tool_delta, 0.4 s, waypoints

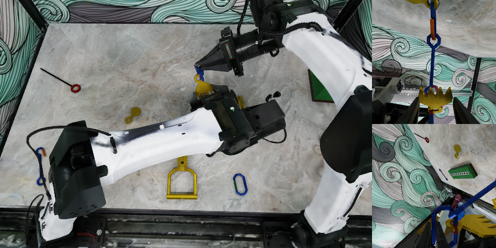R 30 462 371, -91 40 -10, 39 77 -51, 6. L 39 506 321, -25 43 87, -91 20 -36, 43. Camera 698, -2 91 42, 100 2 0

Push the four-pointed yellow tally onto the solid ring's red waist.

R498500510502495502494 L499498500501500499457
